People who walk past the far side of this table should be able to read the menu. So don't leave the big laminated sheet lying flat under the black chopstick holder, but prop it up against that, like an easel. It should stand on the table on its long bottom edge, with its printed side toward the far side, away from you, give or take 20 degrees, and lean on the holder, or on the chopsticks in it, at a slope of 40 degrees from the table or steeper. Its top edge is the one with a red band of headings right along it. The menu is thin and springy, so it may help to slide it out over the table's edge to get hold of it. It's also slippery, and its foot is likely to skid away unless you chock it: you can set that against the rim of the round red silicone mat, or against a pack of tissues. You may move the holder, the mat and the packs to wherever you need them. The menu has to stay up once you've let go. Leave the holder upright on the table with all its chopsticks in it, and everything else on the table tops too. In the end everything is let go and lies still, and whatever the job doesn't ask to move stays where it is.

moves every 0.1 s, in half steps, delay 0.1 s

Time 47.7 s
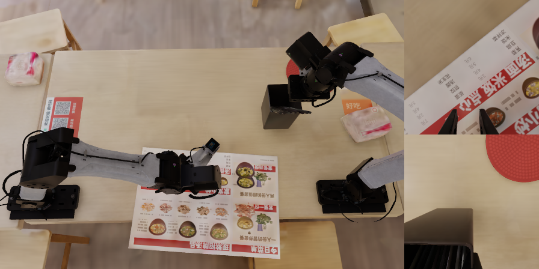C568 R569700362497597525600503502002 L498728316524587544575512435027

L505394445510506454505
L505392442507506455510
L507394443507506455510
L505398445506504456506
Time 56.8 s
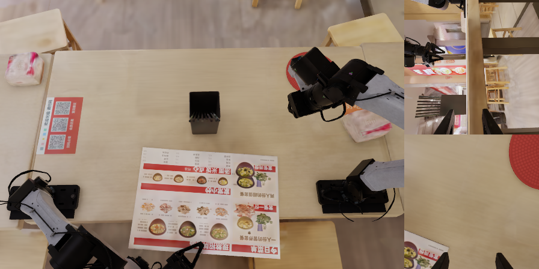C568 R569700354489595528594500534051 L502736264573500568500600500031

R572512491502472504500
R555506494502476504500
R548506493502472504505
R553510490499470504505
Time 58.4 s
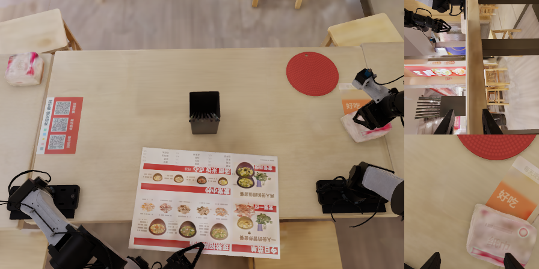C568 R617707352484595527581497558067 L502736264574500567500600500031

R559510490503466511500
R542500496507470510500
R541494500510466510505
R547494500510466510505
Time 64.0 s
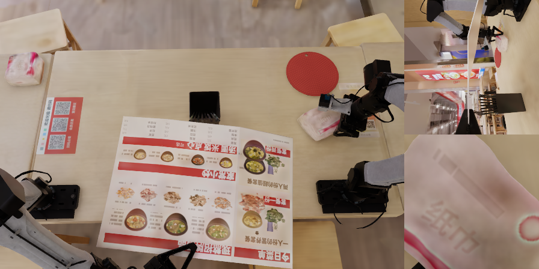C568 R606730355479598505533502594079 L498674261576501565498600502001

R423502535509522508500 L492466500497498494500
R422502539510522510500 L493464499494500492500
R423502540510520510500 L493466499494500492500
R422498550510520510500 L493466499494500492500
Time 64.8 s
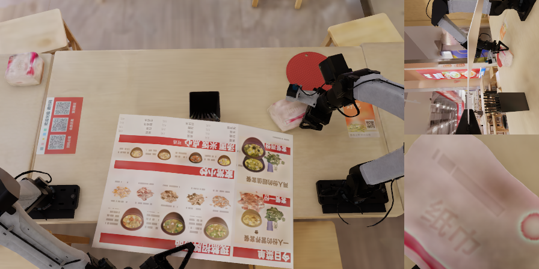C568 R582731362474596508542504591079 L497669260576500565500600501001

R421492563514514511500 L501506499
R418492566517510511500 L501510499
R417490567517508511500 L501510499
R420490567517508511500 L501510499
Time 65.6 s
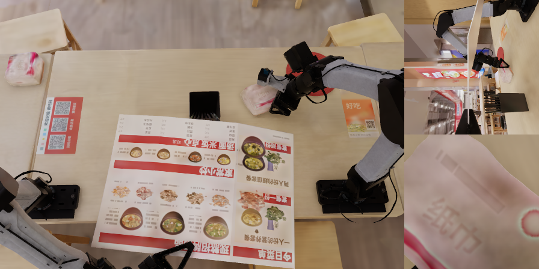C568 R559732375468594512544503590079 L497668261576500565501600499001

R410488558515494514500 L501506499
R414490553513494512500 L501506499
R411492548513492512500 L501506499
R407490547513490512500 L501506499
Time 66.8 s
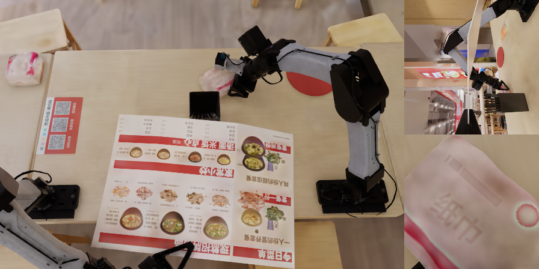C568 R525731391456589514531501595079 L497668261576500565500600500001

R448494514507504510500 L500504500
R451494517507506510500 L500504500
R459494517509504508500
R468494516507504507500
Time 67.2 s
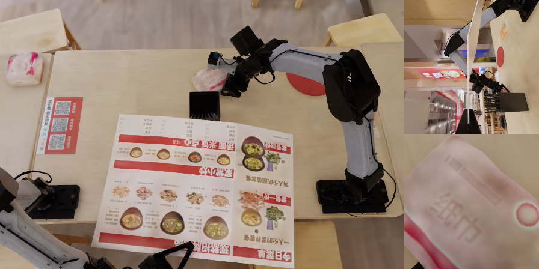C568 R520731391455588513532502595079 L497669261576500565500600500001

R499474507509504505500
R524456501509502505500
R535448495509502505500
R548426501510500512500
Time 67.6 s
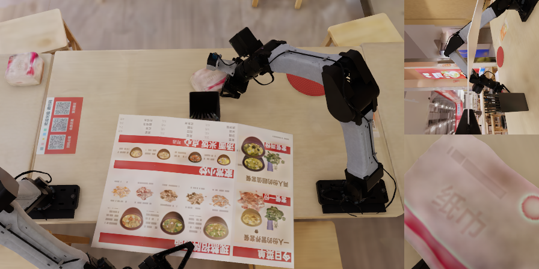C568 R521732389456589512532503595079 L497669261576500565500600500001

R554414518516498521500
R552420521516496521500
R550426528516492526500
R545428534516488532500
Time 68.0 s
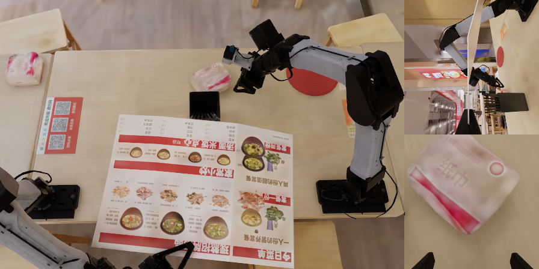C568 R531722390451586514533504594079 L497669261576500565500600500001

R548428537517486535500
R529438530518488528500
R525434529519486529500
R529430527519484532500
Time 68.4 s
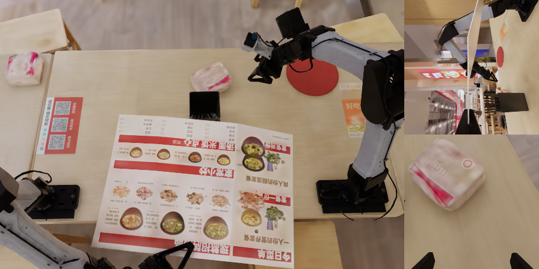C568 R541716396441579514531506595079 L497669261576500565500600500001

R539424531519482538500
R532432527519488529500
R532426527521486531500
R531418529522484532500
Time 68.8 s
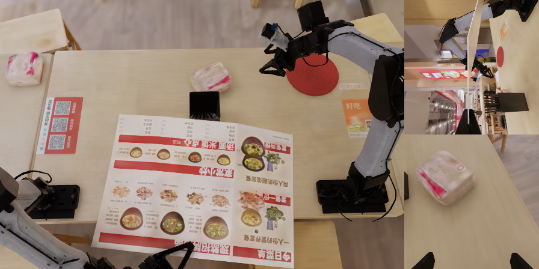C568 R549711400431571514527508596079 L497669261576500565500600500001

R538406533522482538500
R531424529521486528500
R533434526518486528500
R536444523514484529500
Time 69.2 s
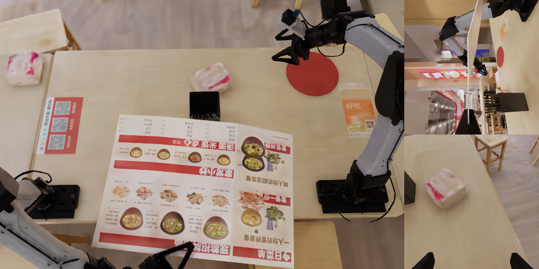C568 R557701406421559515522504597079 L497669261576500565500600500001

R539444526512482531500
R533460523509488525500
R529466513508488524500
R519470507506488522500
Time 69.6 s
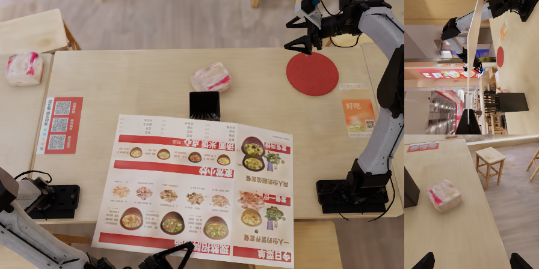C568 R564693411414548514517502598079 L497669261576500565500600500001

R514470508506488520500
R514472508506490517500
R517478508506492514500
R511482505505494513500
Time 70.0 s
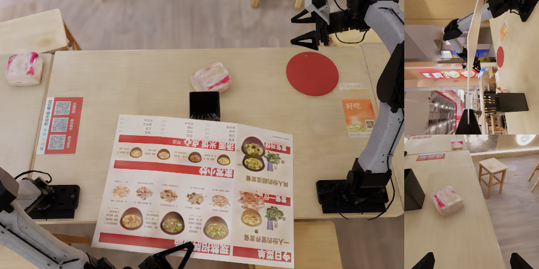C568 R567689412409541511512501599079 L497669261576500565500600500001

R507486504505494513500
R507488504503494511500
R509488508505494510500
R512488508505496510500
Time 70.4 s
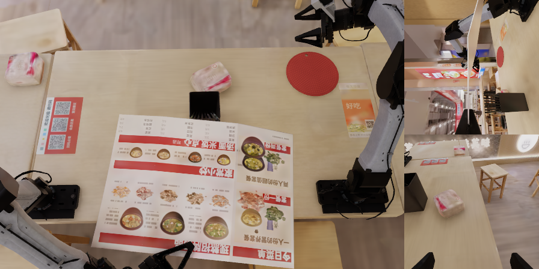C568 R569687413408537509510501599079 L497669261576500565500600500001

R507492504503498508500
R501496501502498507500
R497498503
R497498503
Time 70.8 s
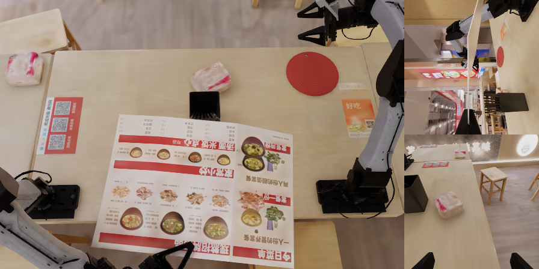C568 R571686413407535509509501600079 L497669261576500565500600500001

R497500503
R496500504
R497500506
R499502504
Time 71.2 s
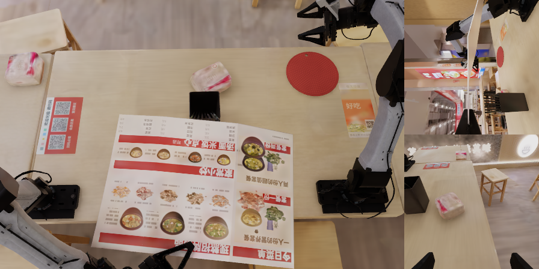C568 R571686413406533508509501600079 L497669261576500565500600500001

R499500504
hold
hold
hold
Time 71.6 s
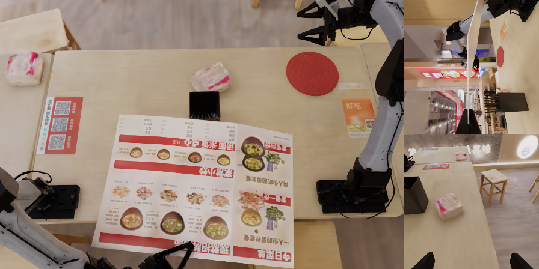C568 R571686414406533508509500600079 L497669261576500565500600500001

hold
hold
L499496530494496500500
L499494559490494502500
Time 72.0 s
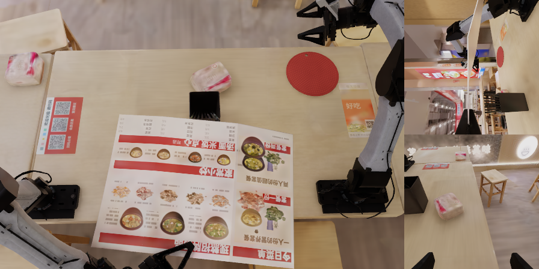C568 R571686414406533508509500600079 L497669261576500565500600500001

L495488584486494500500
L492478581486494498500
L490470581481494496500
L492476578480496498500
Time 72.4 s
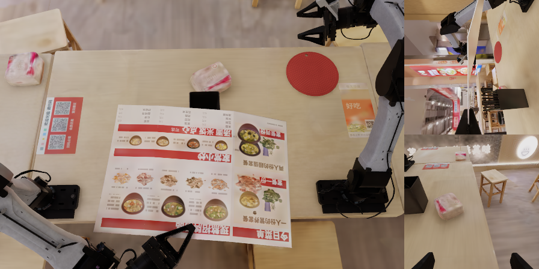C568 R571686414406533508509500600079 L497669271574504567498600496001

L493480589479496499500
L492480575483496498500
L489480575480496498500
L489482575477498498500
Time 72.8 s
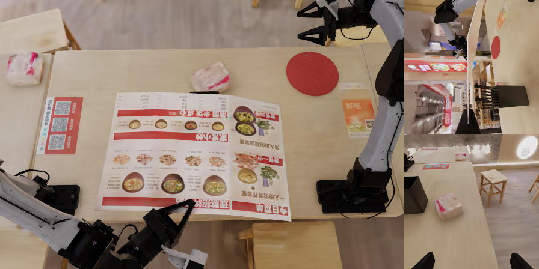C568 R571686414406533508509500600079 L497667283572509569498599488001

L491480588472498498500
L489472599467496497500
L490466595463496495500
L493462584463498495500
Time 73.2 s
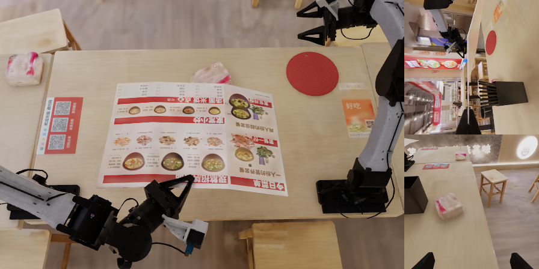C568 R571686414406533508509500600079 L496667297569518570497597477001

L495456581460500493500
L492456581457500493500
L492458575457500493500
L491456574456500491500
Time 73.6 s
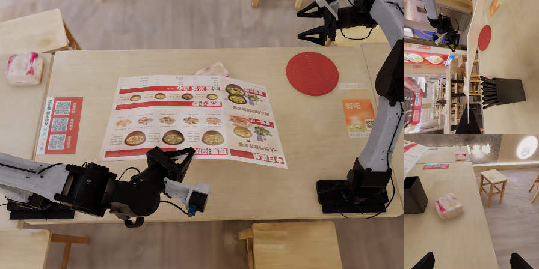C568 R571686414406533508509500600079 L497664311567531567498592460001

L491456571455502493500
L489458561459502491500
L489454561456502491500
L490458560452504493500
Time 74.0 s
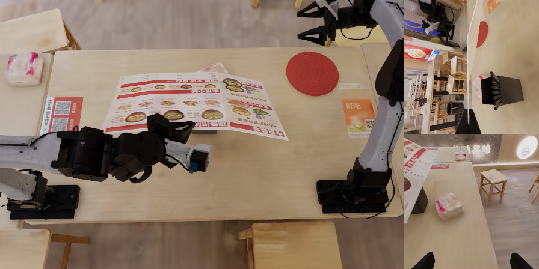C568 R571686414406533508509500600079 L496661324566543562500582443001

L493464548459504494500
L496474551457504496500
L496486551453506500500
L497488538460506498500
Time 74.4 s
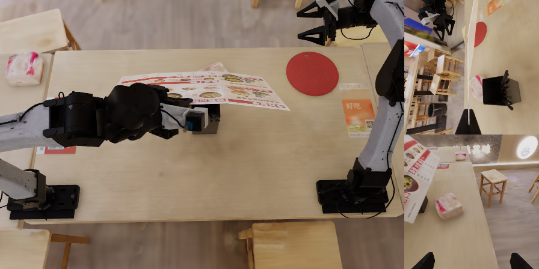C568 R571686414406533508509500600079 L495655335567552553503570428001

L490484548457504496500
L487484548453506494500
L494480536462508494500
L491484541462506494500
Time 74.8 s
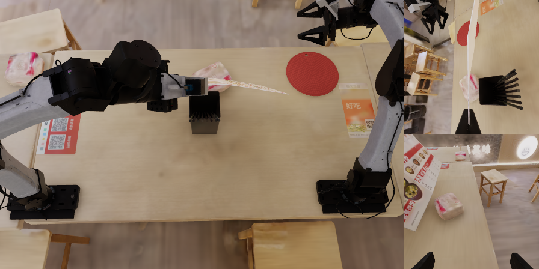C568 R571686414406533508509500600079 L495654346567561542503554416001

L490492531460508495500
L492488531460508493500
L491490521470504494500
L489490512474504495500
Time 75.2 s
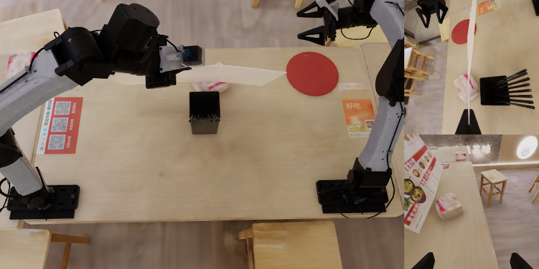C568 R571686414406533508509500600079 L494654357568567531504538408001

L492486506477506495500
L495482511477504492500
L491484516480502492500
L490488513483502495500
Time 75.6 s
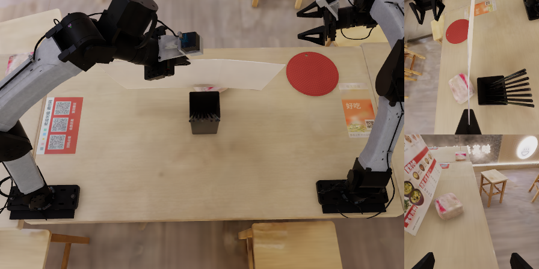C568 R571686414406533508509500600079 L493654359569568523503530405001

L493486507483502495500
L495484509484502493500
L492484509484502493500
L490486507486502495500
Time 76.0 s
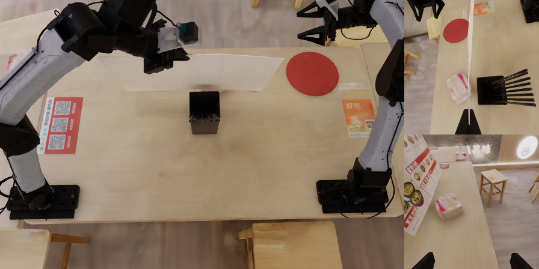C568 R571686414406533508509500600079 L493654361570569519502525403001

L493486502490500496500
L494486495493502496500
L494486492493500496500
L496484493496500496500
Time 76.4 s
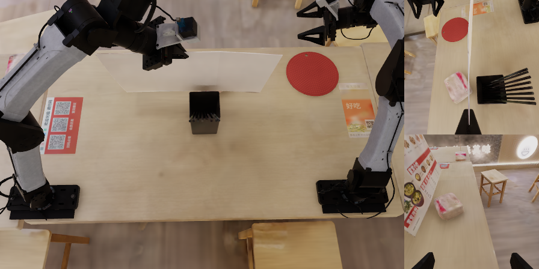C568 R571686414406533508509500600079 L493655362570570517502522402001

L496482496496500496500
L497484497
L499490499
hold
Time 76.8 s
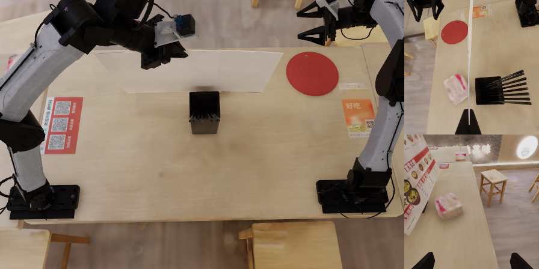C568 R571686414406533508509500600079 L492652362571569516502521402001

L499504501
hold
hold
hold
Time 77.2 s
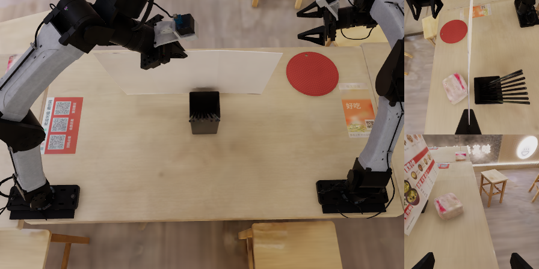C568 R571686414406533508509500600079 L492653361571569515502519402001

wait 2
L507510501
L513522501
L516534501
L517536497501498501500
L513524498506498497500
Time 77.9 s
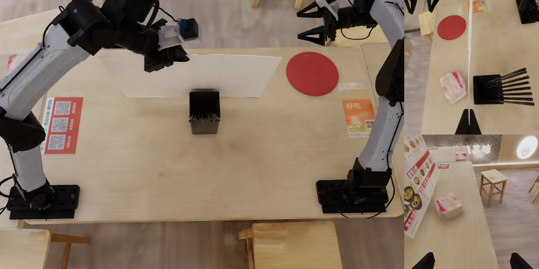C568 R571686414406533508509500600079 L493659362569572514502517401001

L510512498508498494500
L503508497513498493500
L500502497514498491500
L498496493515498492500
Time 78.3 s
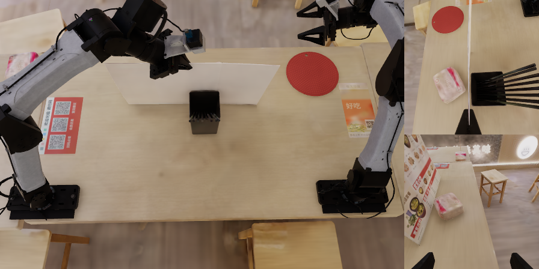C568 R571686414406533508509500600079 L494667363567573513503515401001

L501498490515498495500
L498506484516500498500
L495512479513500501500
L492508482510500501500
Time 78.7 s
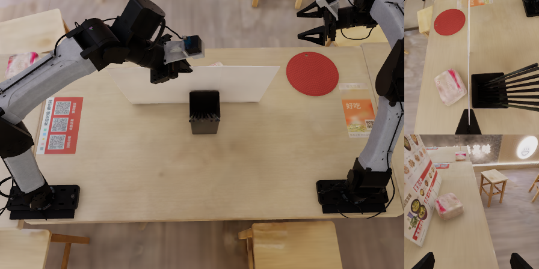C568 R571686414406533508509500600079 L494669362569571516503519402001

L494508492507500501500
L496506496506500503514
L496506496506498503512
L496506496506498503508
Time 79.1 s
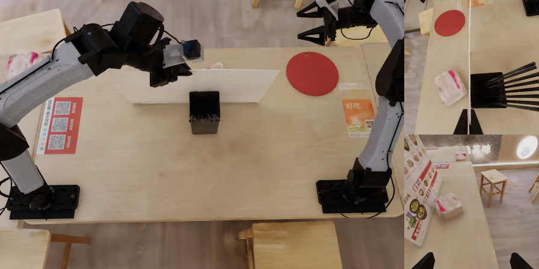C568 R571686414406533508509500600079 L494669361569570517503521402008

L496506496
L494502495
L494496495
L496496496501500501514
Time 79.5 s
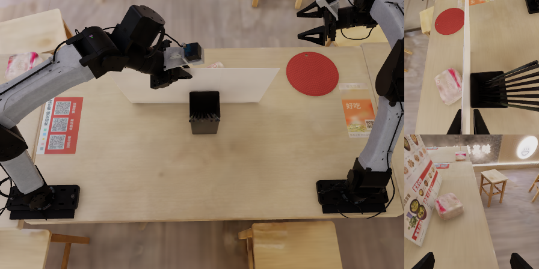C568 R571686414406533508509500600079 L494671360568571519503522403013

L497494497500500500514
L499494499500502500508
L497494497
L498494496
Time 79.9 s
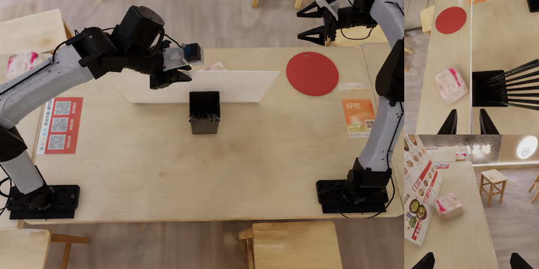C568 R571686414406533508509500600079 L494671360568571519503523403026

L500494497
L486480495
L471466492
L459450488
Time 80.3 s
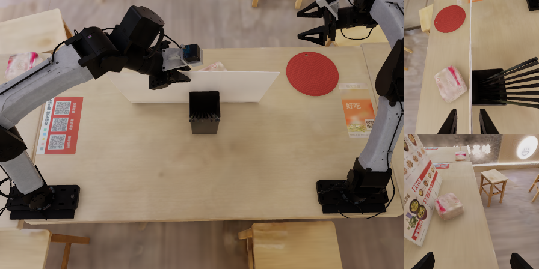C568 R571686414406533508509500600079 L493671360567572518503523403026

L453442486
L441442480500500497510
L437454476499500499510
L446470476497502500506
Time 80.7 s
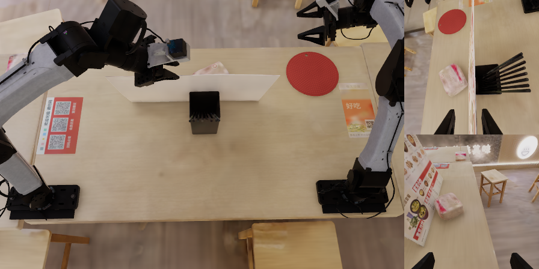C568 R571686414406533508509500600079 L486661357568570520503525403032

L454484476496502502515
L461502480493502504515
L467514483492502506508
L471514487490500505500
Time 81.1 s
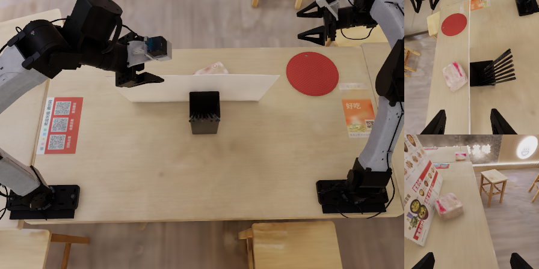C568 R571686414406533508509500600079 L478654353570569521503526404049

L476512491492500503500
L480508492493500502500
L484508493494500503500
L484510493494502503500
